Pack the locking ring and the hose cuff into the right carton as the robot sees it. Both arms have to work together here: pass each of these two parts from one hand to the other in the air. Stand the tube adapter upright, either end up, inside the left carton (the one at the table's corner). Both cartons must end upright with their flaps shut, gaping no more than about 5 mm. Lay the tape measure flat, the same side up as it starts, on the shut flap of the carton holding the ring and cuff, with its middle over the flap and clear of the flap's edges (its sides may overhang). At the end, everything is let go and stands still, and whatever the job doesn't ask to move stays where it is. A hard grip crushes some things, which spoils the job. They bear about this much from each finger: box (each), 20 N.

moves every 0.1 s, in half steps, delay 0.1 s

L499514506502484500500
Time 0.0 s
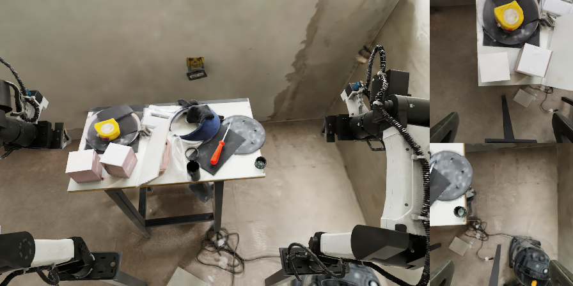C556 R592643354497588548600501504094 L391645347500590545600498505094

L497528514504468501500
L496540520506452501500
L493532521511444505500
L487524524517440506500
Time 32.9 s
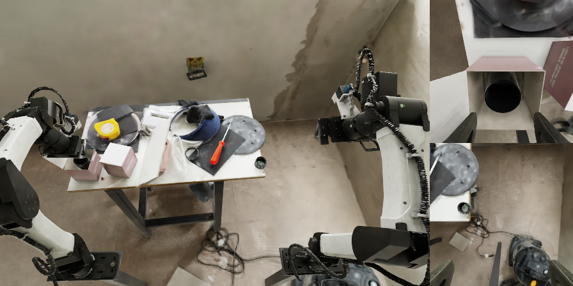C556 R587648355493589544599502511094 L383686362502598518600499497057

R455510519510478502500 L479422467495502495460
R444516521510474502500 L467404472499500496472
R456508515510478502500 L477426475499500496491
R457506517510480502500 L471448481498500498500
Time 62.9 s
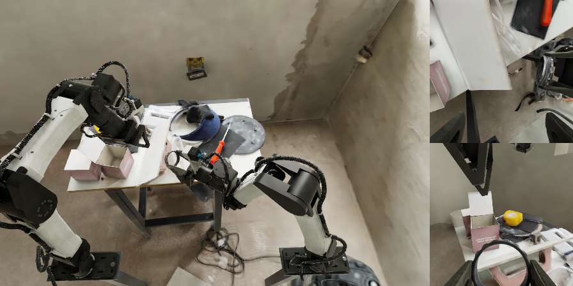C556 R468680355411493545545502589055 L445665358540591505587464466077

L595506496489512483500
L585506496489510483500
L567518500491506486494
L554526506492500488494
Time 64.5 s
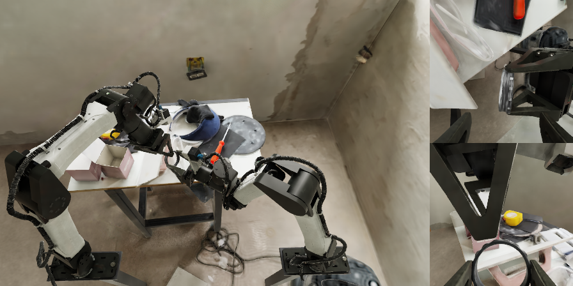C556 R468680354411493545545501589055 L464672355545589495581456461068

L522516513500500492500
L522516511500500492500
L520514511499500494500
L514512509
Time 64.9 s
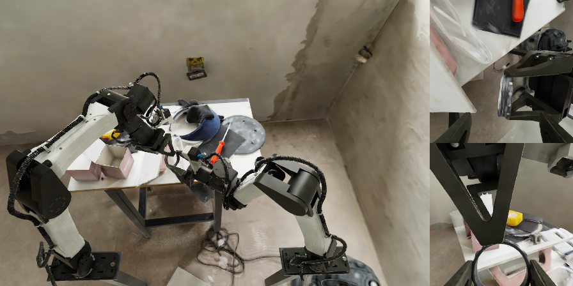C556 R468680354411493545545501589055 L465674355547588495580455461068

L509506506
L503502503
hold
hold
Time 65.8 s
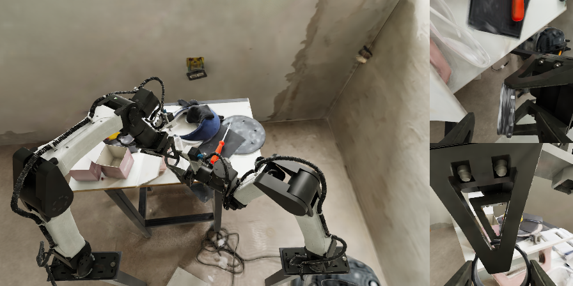C556 R468680354411493545545501589055 L467679354547588492580453463057

L501488504507498497486
L501484506507498497486
L499484504505498497486
L498484502504500499486
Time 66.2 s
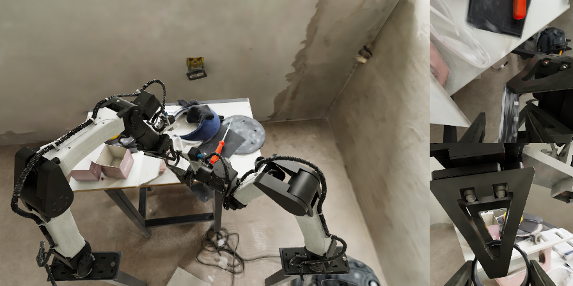C556 R468680354411493545545501589055 L468680355548588493580453463034

L498486500504500499486
L498486500504500499486
L498486502504500499486
L498486502504500499489
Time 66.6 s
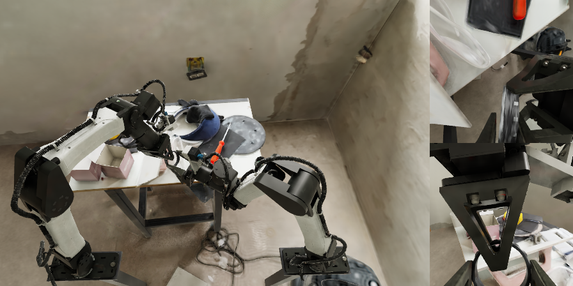C556 R468680354411493545545501589055 L468680355548587493580453463016

L498488502504500499491
L498488502502498498492
L498490502502496500495
R500506502 L500492502500496500495
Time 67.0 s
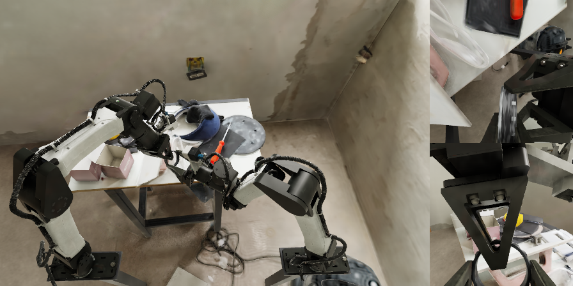C556 R468679354411491544544501590055 L468679354548587493579454460013

R500506502498500498520 L500494502
R500506502498500498520 L500494502
R500506502498500498514 L500496502
hold
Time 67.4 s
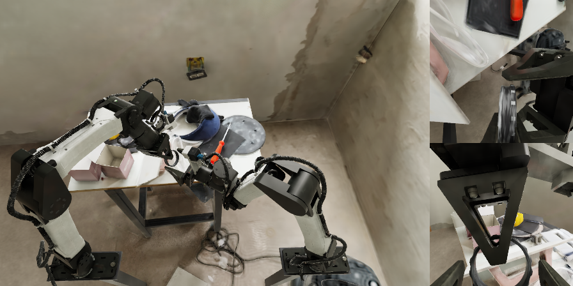C556 R468680354411493544544501590074 L468677354549587495580453463012

L502506502
L502506502
R529500490 L487490503501502504490
R556504477 L470476506500502508490
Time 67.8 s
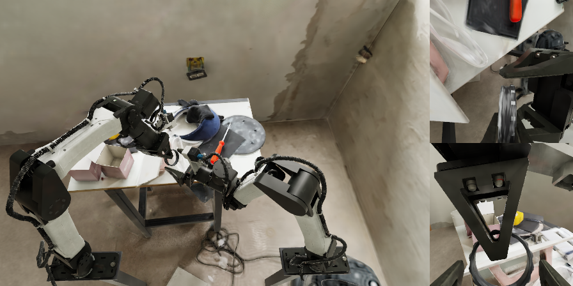C556 R469681354411494544544502590074 L468676355549587496580453462012

R577500468 L456464505500500510490
R586462480503502505500 L442480504499496522490
R589426497503502505500 L435504498499494534490
R579416505503502505500 L438518493498494538490
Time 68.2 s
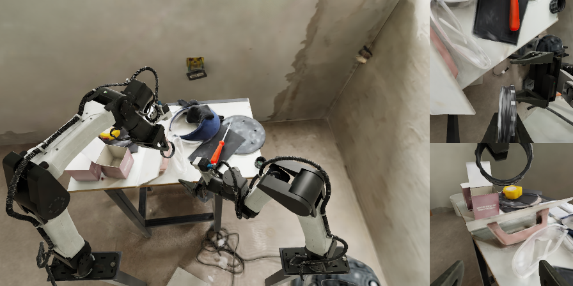C556 R482690350412507546547503588074 L463669357546589500582458462012

R578442509497502493500 L438522495499494541490
R578482507488500481500 L437520499501492543490
R577504504483498474500 L439518499501492541490
R581508505482498471500 L436518501501490543490
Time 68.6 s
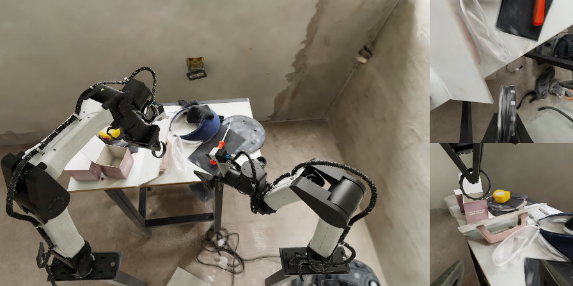C556 R494683353414510550550503586074 L457670358534594504588470464012

R581512503480498469500 L434520502500488545490
R578518499480498471500 L436520501499486543490
R580520497478498469500 L436522501500486545490
R583526494476496468500 L436524501498486545490
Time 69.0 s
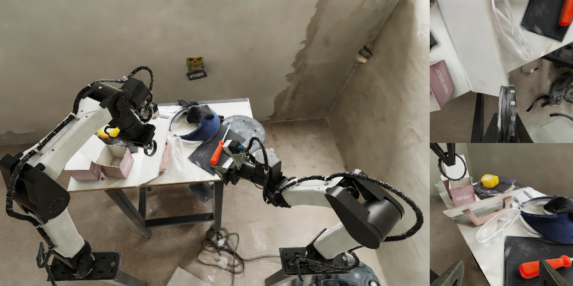C556 R507683356418526551554504584074 L450670359519598508594485468012

R579520495478496471500 L438522501498488545490
R579510497480496471505 L438522501498488545490
R576500500481496473505 L436524502500488547490
R571490501485496476500 L438526501498488547490
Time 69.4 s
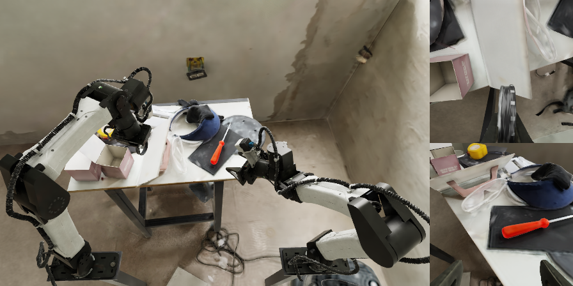C556 R523689358427547549558505581079 L443670360501599513597502474012

R574490500483494476500 L436528501498488549490
R576492498481494473500 L434528500495488550490
R574490498483494476500 L436530501496488548490
R575490496483494476500 L436530501495488550490
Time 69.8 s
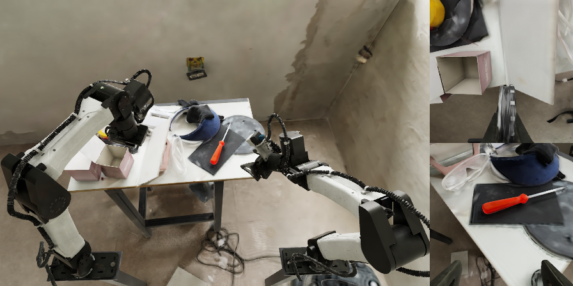C556 R537690361436562546561504579079 L436671361485598516596518480012

R577494492481494475500 L434530500497488551490
R573496493481496475500 L435532498495488550490
R571504495479496475500 L425550498493492543490
R567512494479496475500 L415566498490494535490
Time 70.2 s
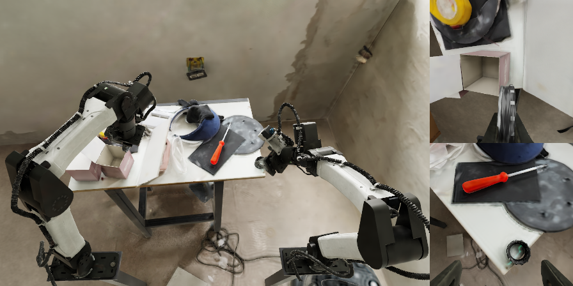C556 R549690363445573542562502578079 L430671363471594518594532486012

R566510496479498475500 L414572502490496527490
R550504495486498481500 L428548513498498520490
R525512499491498486500 L454520515503502515490
R506520501493498492500 L476506509505506513490
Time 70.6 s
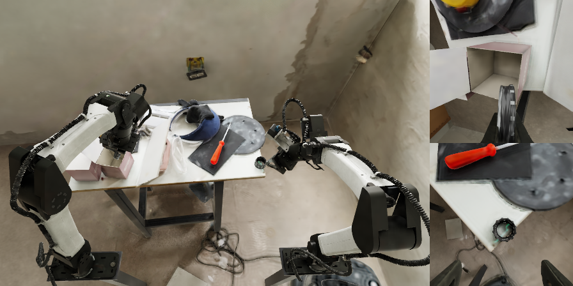C556 R557692364453581535562502578079 L422681363464593512592537487012

R498522508495498495500 L479502502501506513490
R495518513 L478502497499504512490
R493510515 L479502495499504512490
R490504518506500499500 L479502495499502512490
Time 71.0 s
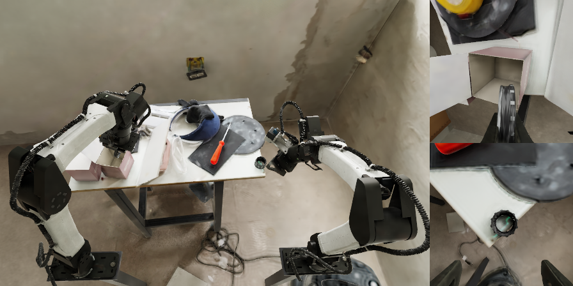C556 R558698364455584531563505578079 L421681364464592513592538486012

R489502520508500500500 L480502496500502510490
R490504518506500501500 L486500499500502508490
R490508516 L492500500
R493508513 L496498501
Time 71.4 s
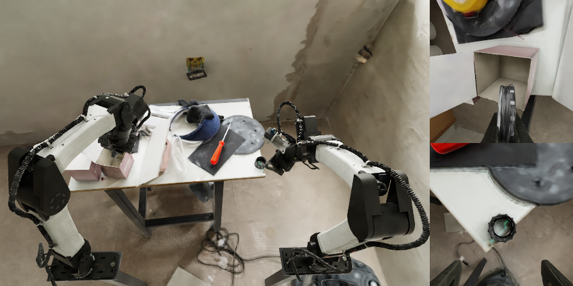C556 R557699366456584532562503579079 L419681363460591514590542485012

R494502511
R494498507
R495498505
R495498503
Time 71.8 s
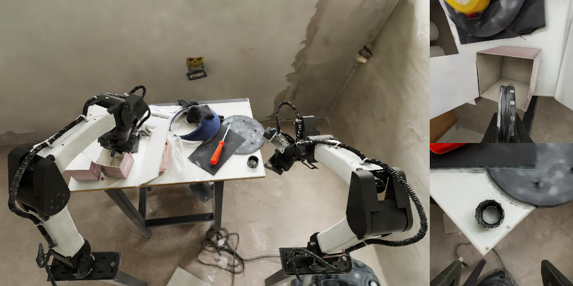C556 R557700367456584532562502579079 L419681363459590514589542485012

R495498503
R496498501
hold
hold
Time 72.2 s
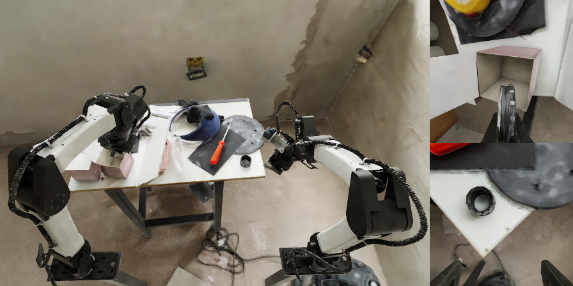C556 R556700367456583533562502579079 L419681363459590514589542485012

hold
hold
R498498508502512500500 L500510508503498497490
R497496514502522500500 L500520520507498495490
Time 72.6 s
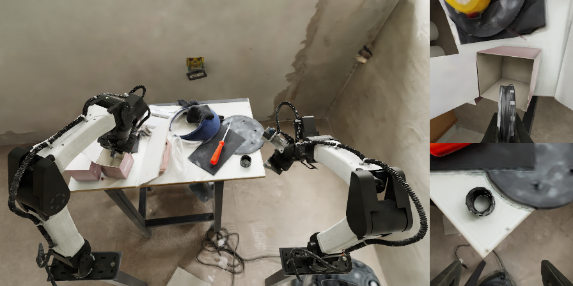C556 R556700367456583533563503578079 L419681363459590514589542485012

R498494520504530501500 L491538523507498495490
R500490527506534499500 L487552522505498495490
R487490522506542499500 L484558519
R470490516506548499500 L486556519
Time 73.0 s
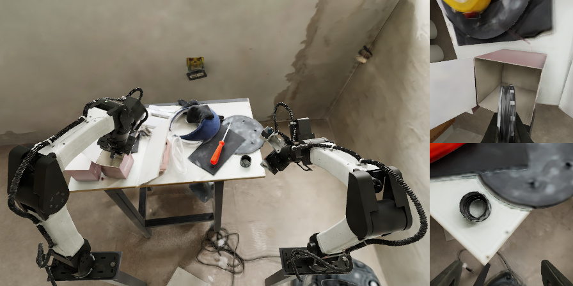C556 R554702368461584538573503568079 L415688365459590514590542488012

R459490510508554500500 L487554522
R459486510510558500500 L489552522505502497490
R461484520512560503500 L489552522505502497490
R462486526514558503500 L489556522
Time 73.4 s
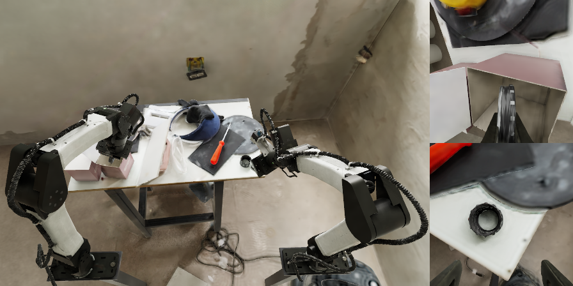C556 R544705365471585543585502553079 L412695366460590514590542489012

R455496539515538505500 L486562519
R450512551515520505500 L486564519
R463530559514512503500 L486562509496502499490
R473532566514510503500 L490556500492500500490
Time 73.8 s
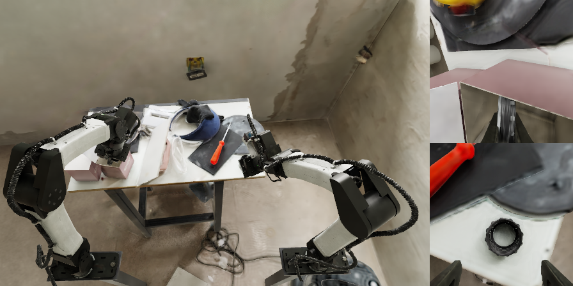C556 R536711367476585547590502543079 L408701367460590516590542490012

R483520558512508501500 L496548499492500500514
R489512549508506500500 L500540498492502500512
R493494541510504500493 L506518481485500503509
R497490532508504500493 L508498463479496504500
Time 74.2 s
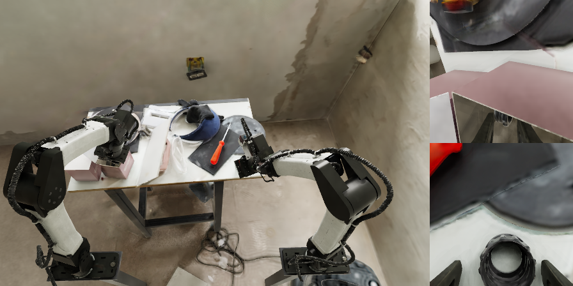C556 R534716371477585548591502541076 L407703367460590515590542490023

R498462530514504503486 L523464462479496504500
R495434534519504508486 L534432464483496504500
R492392537530504515486 L551412474490498500500
R489350541539504519486 L555410471491500496500
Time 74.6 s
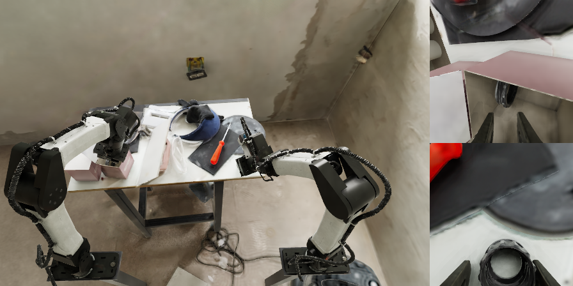C556 R534714371476584550591502541056 L411695365459590511590543488023

R478338526545494526486 L557420472488502489505
R470352506543486530486 L565426473488504479505
R460380487541478529486 L575442475488506469509
R448402474537472528486 L582458473488510463506
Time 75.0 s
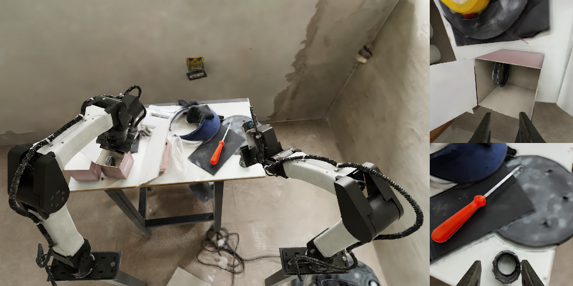C556 R531694373464568564590506543034 L419682365465593513592536486031

R436414474539468529486 L583472469485510458509
R429414480544466532491 L585474467485514456506
R421418485546466535500 L586474470485514454509
R415418488550466535500 L588470470486516452506
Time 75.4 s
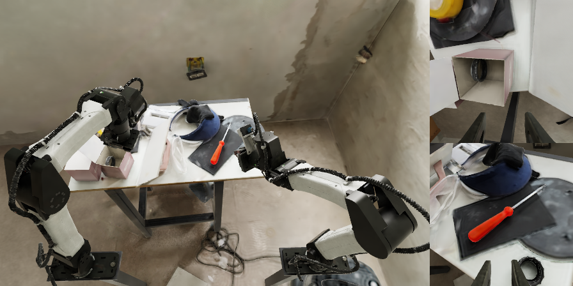C556 R523690367448555565582511557020 L428679363483598511596519481042

R408414488551466538500 L590470471486518452508
R408420488551466538500 L592468471488518452506
R409428486549466537500 L592468471488520450509
R411430485549468537500 L594466471488520450506
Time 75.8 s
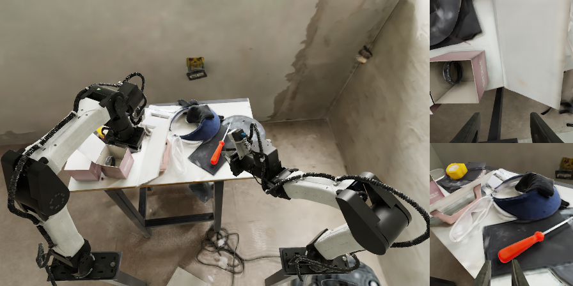C556 R510685364430535562570513570020 L438676362502600508597500475053

R412424483551468538500 L594462473489520448508
R414420479553468540500 L596460474489520448506
R418422480555468541500 L598460474489520446509
R419422478554468542500 L600462473489520446506
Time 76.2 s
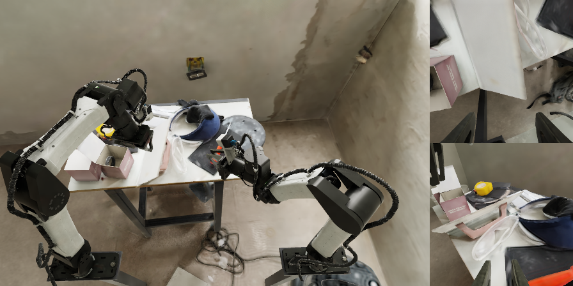C556 R498683361419518556558512581020 L446673360520598504594482470062

R412424481548476535500 L593464475491520449508
R407418484541484529500 L590464481494518454506
R411420485536490524500 L583466485495518456500
R443438498527498518500 L567470492497514465500
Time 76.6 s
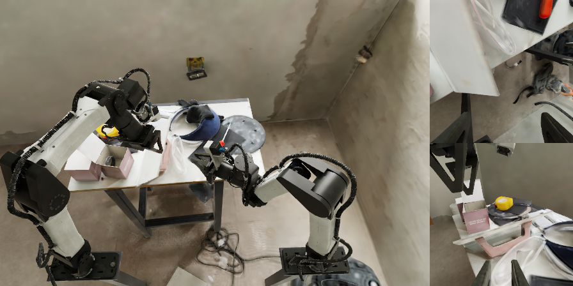C556 R482680356410499543543507590020 L456670356538592496587463466072

R459464508520504512500 L562490497500512471500
R466476515515508507500 L558506498501508478500
R462476514515508507500 L558516498502508482500
R461476510515508507500 L552522495499506485500
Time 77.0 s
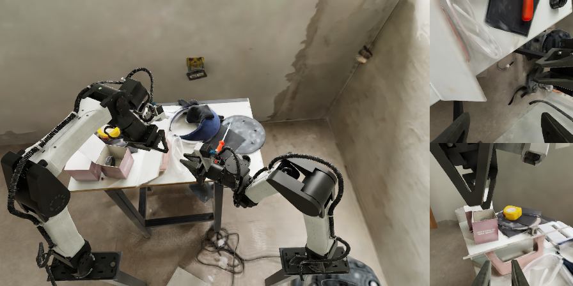C556 R475679354409496542542505591020 L460671356543590496583458464072

R469478512513508507500 L548516496499504485500
R476480515513508507500 L543512499499502485500
R480478518513508507500 L539510498499502485500
R480476516513508507500 L540510496499502487500
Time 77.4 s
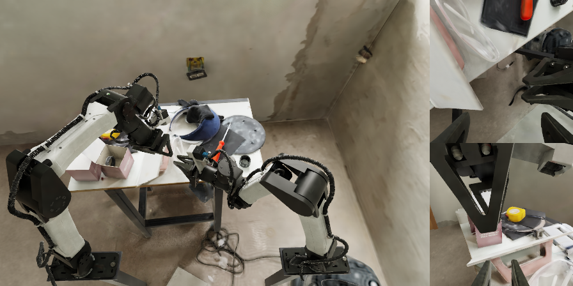C556 R472680354409496542542505591020 L462674356544590496583458463072

R479476514513508507500 L540508494499504487500
R479476514513508505500 L540508494499504487500
R482476515511506505500 L536504495497502487500
R490476516511506505500 L531502497497502487500
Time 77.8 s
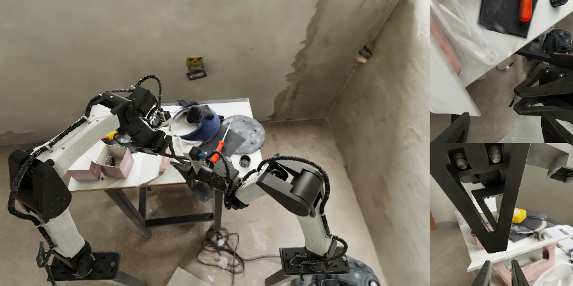C556 R469680353410494542542504591020 L464677356544590496582458462072

R494480517511506505500 L529498496496502489500
R495482515509506504500 L528498494496502489500
R495482515509506504500 L528500494496502489500
R495480515509506504500 L528500494496504489500
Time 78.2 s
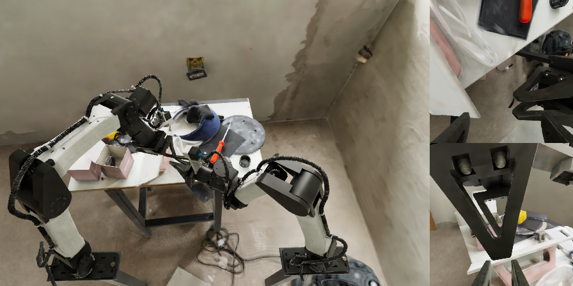C556 R468680354410494542542504591020 L464677356545589497582458462072

R497482514509506504500 L524500493496504489500
R498486510507504504500 L517500496495502493500
R501492506506504501500 L509502498
R502494502 L504504499
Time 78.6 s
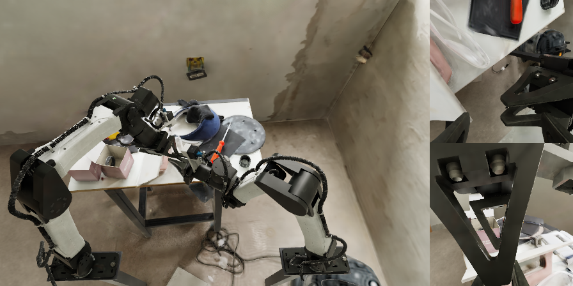C556 R468678355411492544544501590020 L467676355549587495580453462072

R502496500 L502504500
R500496500 L502506500
L500506502
L500506502
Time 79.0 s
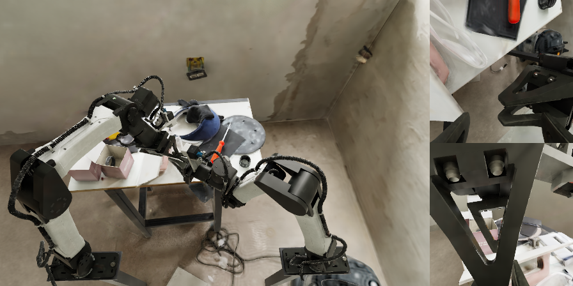C556 R468678356411491545545500589020 L468676355549587495580453462072

L500506502
L500504502
L500504502
L500504502
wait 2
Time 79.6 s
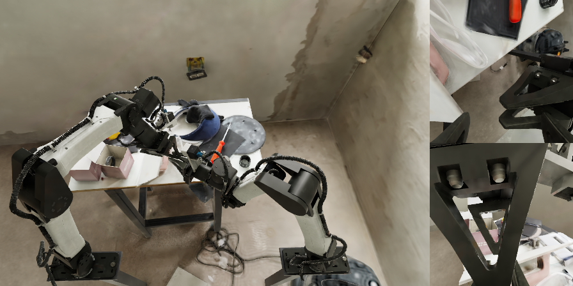C556 R468678356411491545545500589020 L468677355549587494580453462072

hold
R527504488 L485474503
R555508475 L471450504
R579512464 L458428505
R566494469 L460442497
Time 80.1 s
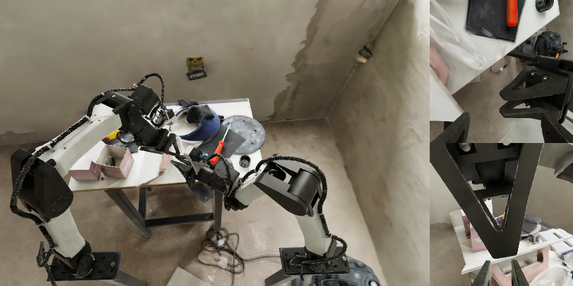C556 R473684352411496545545501589020 L467670357550587497579453461072

R568468486496506501506 L468472489495502503500
R575464494487512493506 L478498479491504504500
R590482499477518483510 L484502480493504505500
R594508510467524472507 L487500485493504503500
